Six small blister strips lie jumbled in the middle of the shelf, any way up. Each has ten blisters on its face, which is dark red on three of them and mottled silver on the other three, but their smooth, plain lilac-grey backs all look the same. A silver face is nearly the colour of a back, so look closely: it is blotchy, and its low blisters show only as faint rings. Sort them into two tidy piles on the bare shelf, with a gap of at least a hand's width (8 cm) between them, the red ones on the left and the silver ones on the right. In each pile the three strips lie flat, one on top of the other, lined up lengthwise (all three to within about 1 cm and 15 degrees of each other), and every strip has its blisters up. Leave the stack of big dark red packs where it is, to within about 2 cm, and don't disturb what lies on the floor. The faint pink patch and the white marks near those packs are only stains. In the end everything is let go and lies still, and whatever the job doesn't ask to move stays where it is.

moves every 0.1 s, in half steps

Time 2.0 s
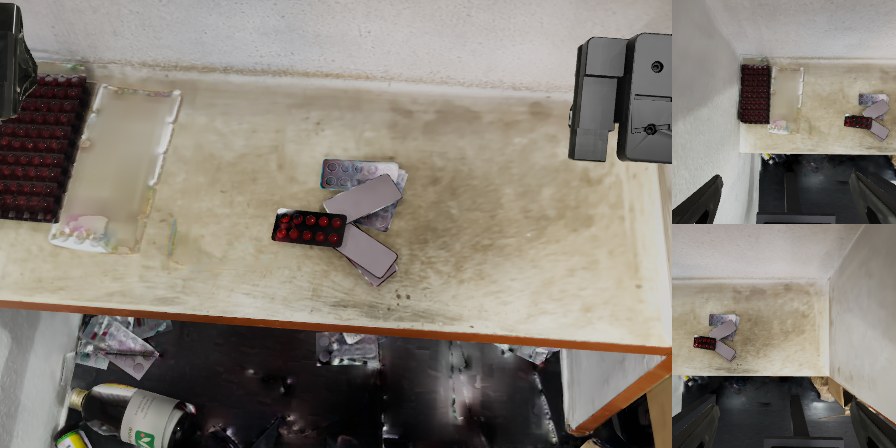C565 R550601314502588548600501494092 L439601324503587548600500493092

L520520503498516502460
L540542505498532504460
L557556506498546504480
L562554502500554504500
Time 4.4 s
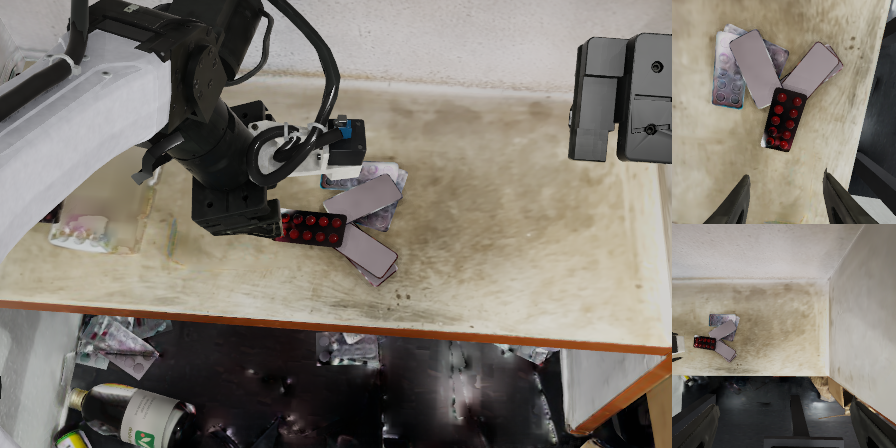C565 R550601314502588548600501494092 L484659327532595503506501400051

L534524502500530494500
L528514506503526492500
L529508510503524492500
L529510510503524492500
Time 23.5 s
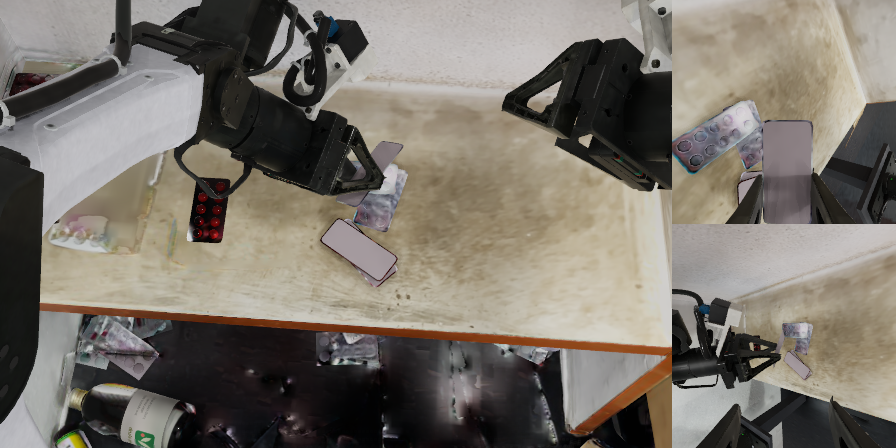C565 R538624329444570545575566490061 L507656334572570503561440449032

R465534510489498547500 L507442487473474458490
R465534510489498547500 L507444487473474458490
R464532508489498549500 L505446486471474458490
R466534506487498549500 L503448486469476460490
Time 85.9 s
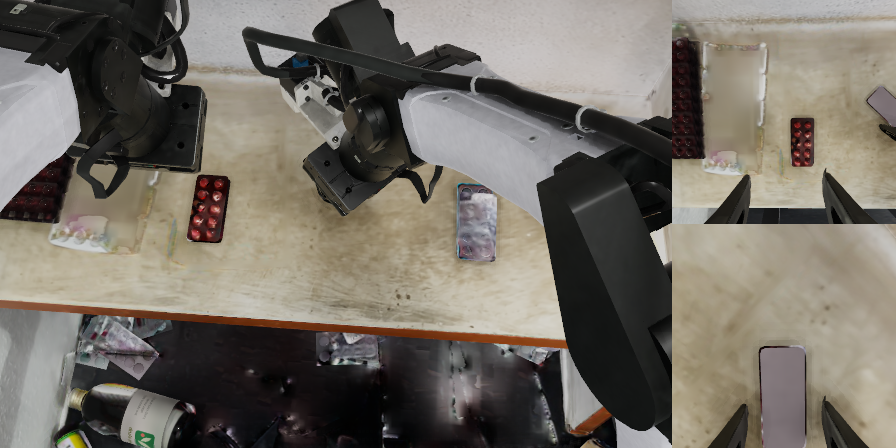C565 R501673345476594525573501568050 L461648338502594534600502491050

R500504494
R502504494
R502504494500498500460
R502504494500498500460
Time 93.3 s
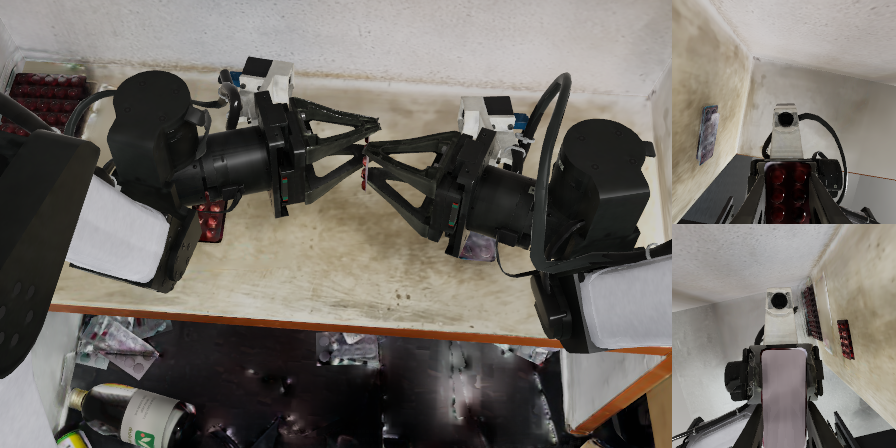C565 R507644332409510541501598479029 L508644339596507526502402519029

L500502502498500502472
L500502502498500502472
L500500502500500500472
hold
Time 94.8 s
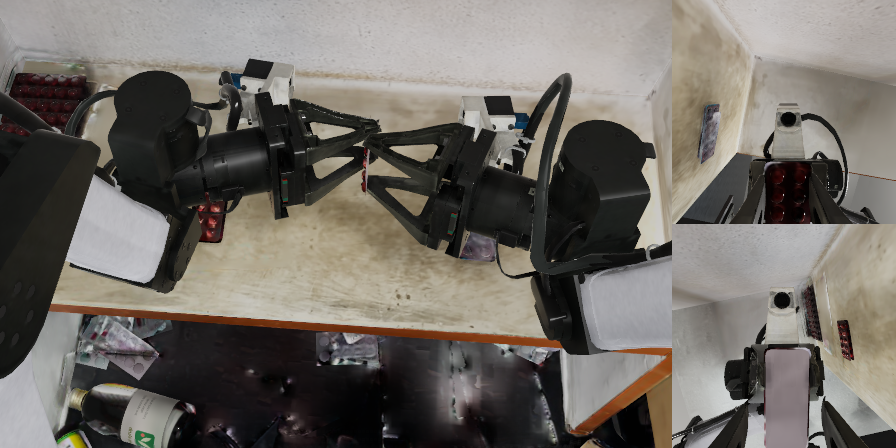C565 R507644332409509541501598480050 L508644339596507526502402520029

hold
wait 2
R522502498 L488498503
R544502497 L476498504
R548504497497498484500 L464500502503502518490
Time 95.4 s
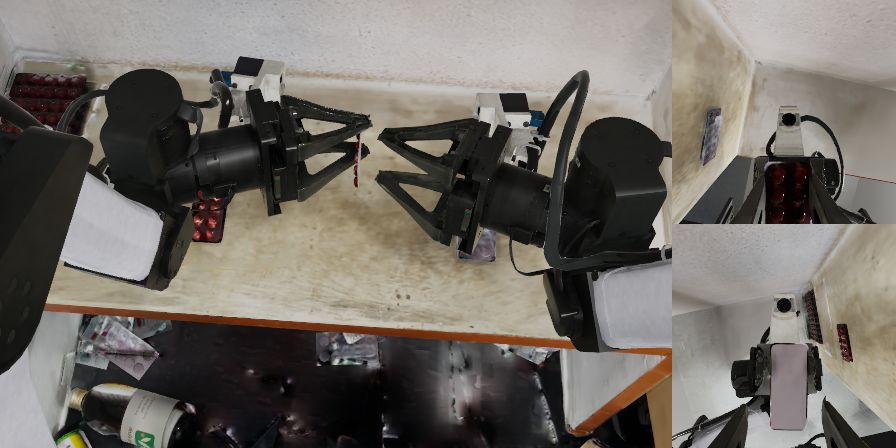C565 R511645332410512543502597476050 L505646340596510527504403524029

R537508489500492468500 L460504497506506534490
R528486494517488459500 L460478495531512540490
R527466512537484453500 L462452505553518540490
R529470518539484449500 L462462507555520544490
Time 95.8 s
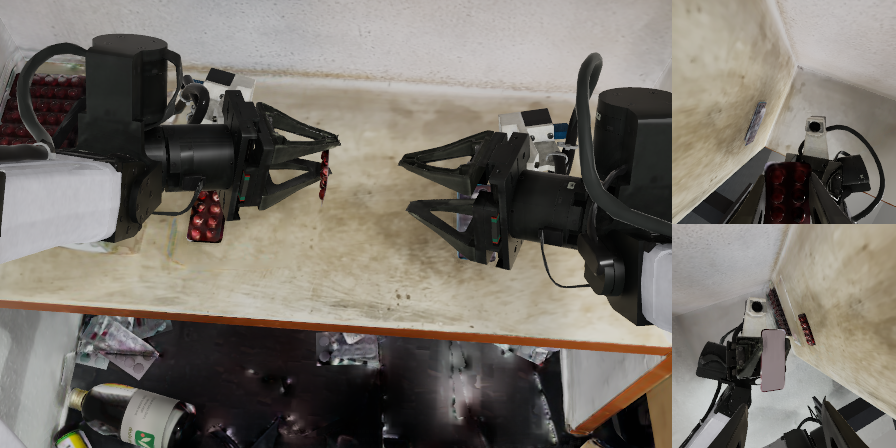C565 R516648328413532536519591464050 L499651339592532523523409535029

R532480522538486447500 L463476509553518546490
R536486526536488445500 L459482515551516549490
R538488527532490446500 L457488517548514551490
R540492527530490444500 L455490517544514553490
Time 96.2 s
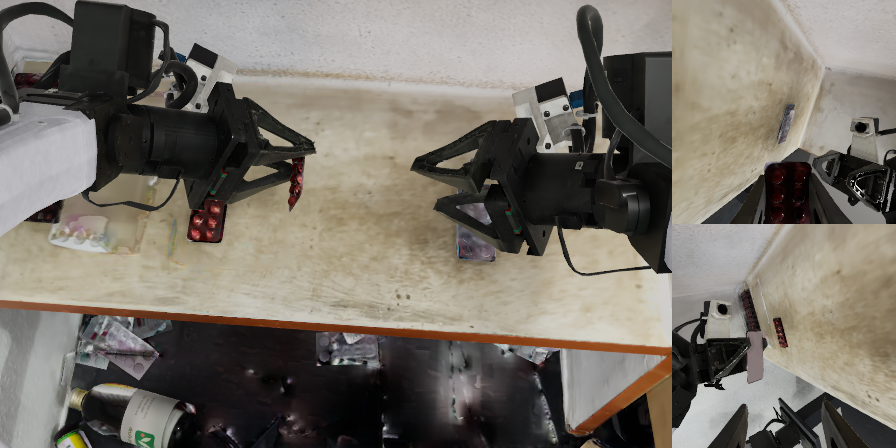C565 R521647328422554532548584473050 L492652338582554519550416521029

R540494527526490444500 L453494517538514554490
R540494525522490442500 L451496517536512554490
R540496523520492442500 L449500518534512554490
R538496521518490443500 L449502516530510556490
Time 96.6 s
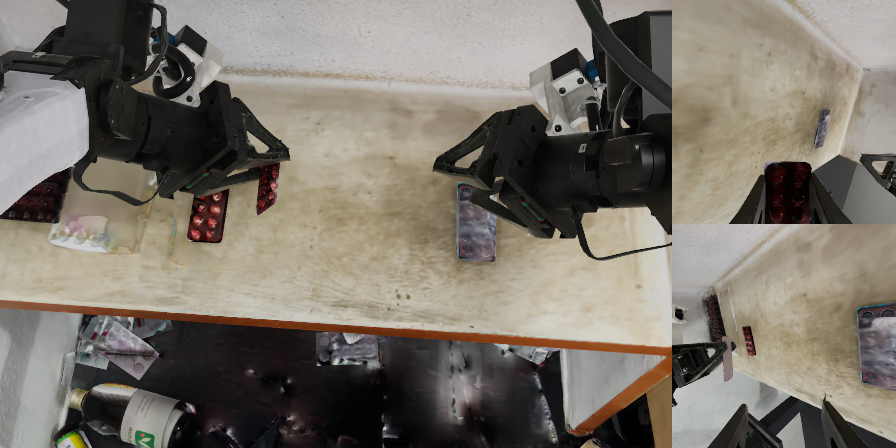C565 R527647329439572532570569480050 L485655339566572521572431510029

R537498519514492443500 L449502516526510556490
R537496519512492443500 L451502513524510556490
R539498519512492443500 L453502511524510556490
R539500519510492443500 L455506509522510557490
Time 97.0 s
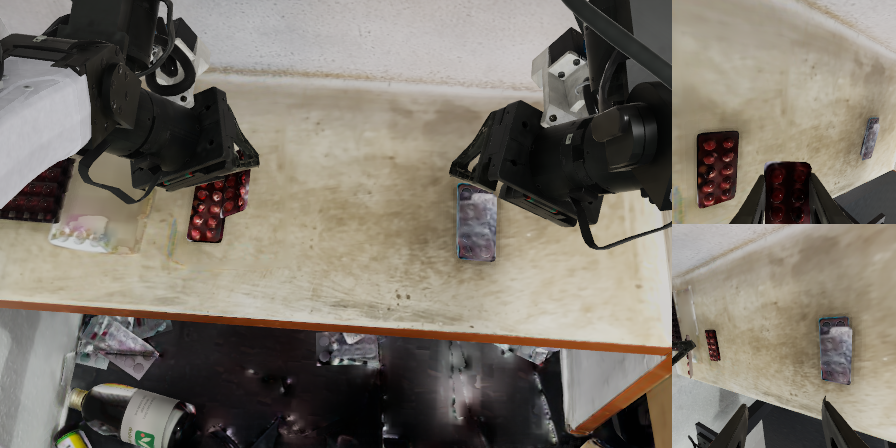C565 R532646329459585533587547486050 L477660340545586523588453503029

R541502517508494443500 L455506509520510557490
R541502517506494443500 L457508509520508557490
R541504517506494441500 L457510509520508557490
R541506519504496444500 L462516507518506557490
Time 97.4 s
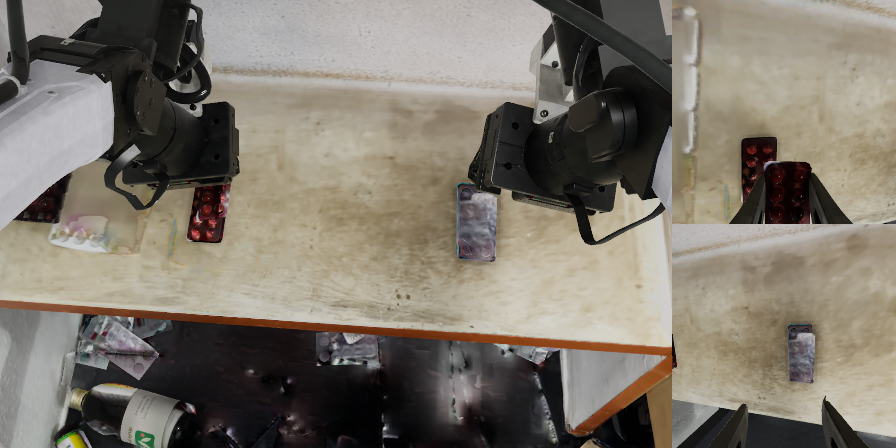C565 R536646329478591534596526491050 L472663341525593527597475497029

R539510517502496448500 L468522502514506553490
R535510516501498456500 L474526494509504543490
R523506514502500470500 L477532490502502530490
R513504513501500482500 L481536485499500520490
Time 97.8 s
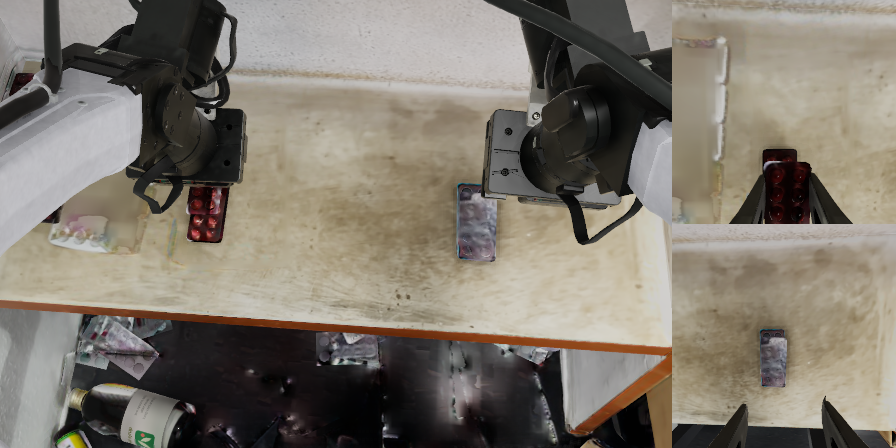C565 R541646330498594535600505493050 L468665343506594535600496494029

R507504514499500490500 L489536483497502512490
R503504512500500494500 L495536480497502508490
R499504510 L499534482494502506490
R499504510 L499534480494502506490
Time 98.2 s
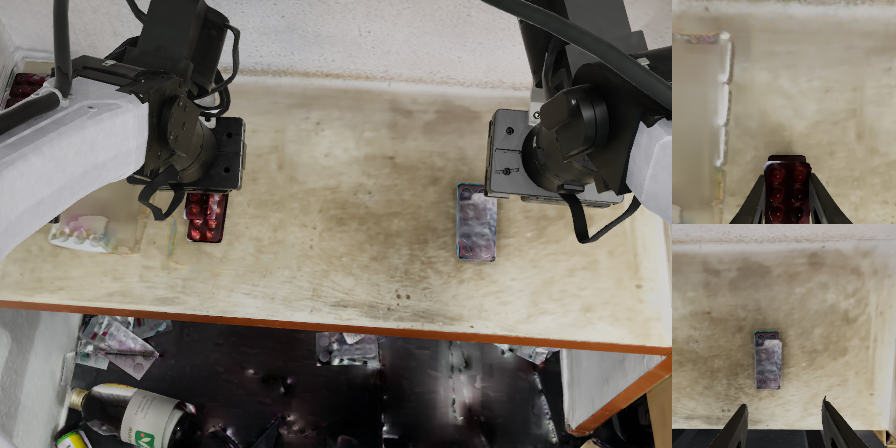C565 R542646330501593536600502492050 L467668343503594535600499494029

R499504508 L499528482494504504490
R498502506 L499522480496504504490
L501518482496502504490
L501518480496502504490
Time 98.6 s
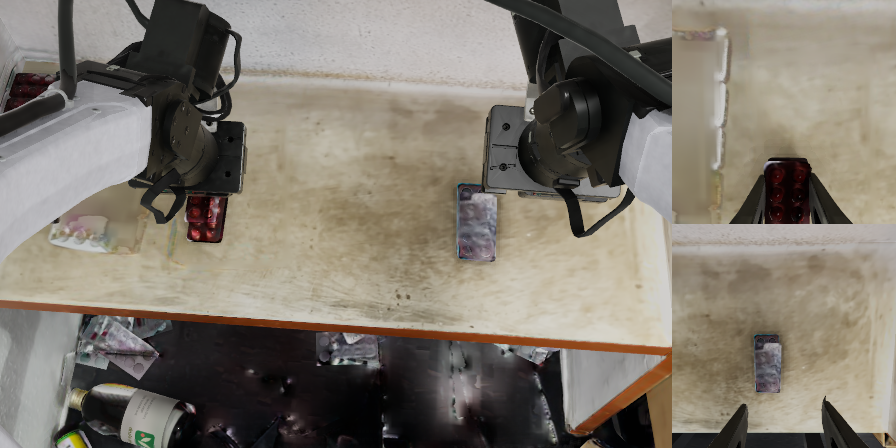C565 R542647331501593535600501492050 L467670343503594535600499494029

L501516482496502504490
L501516482496502504490
L499512486
L499506492
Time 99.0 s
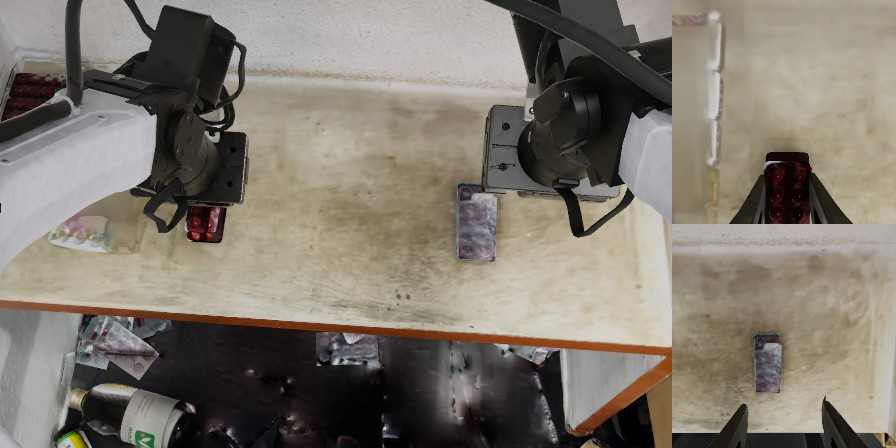C565 R541647331501593535600501493050 L467672341502594533600500493029

hold
hold
hold
hold
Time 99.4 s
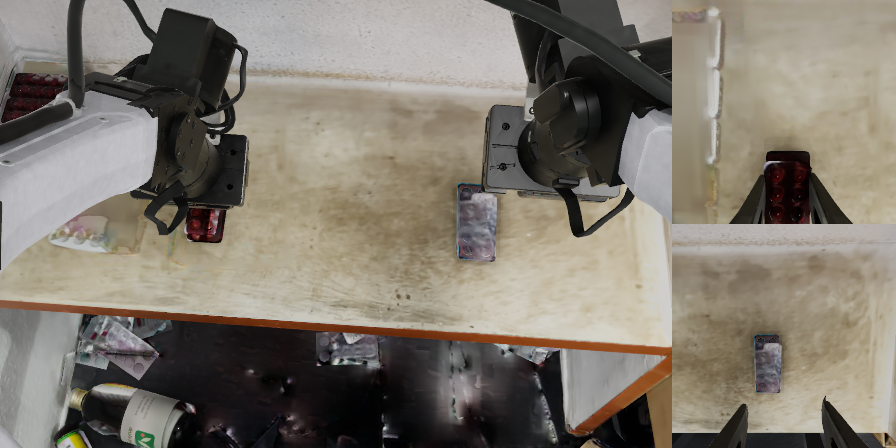C565 R541647331501593535600501493050 L467672341501594533600501493029

L500498500500500500522
L500498500500500500522
L500498500500500500518
hold
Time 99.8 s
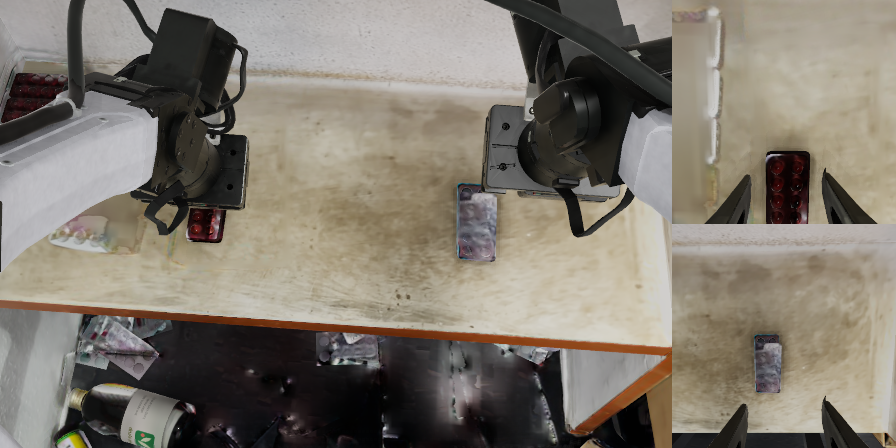C565 R541647331501593535600501493050 L467672341501594533600501493050

hold
hold
L500478500
L500458500
L492418503
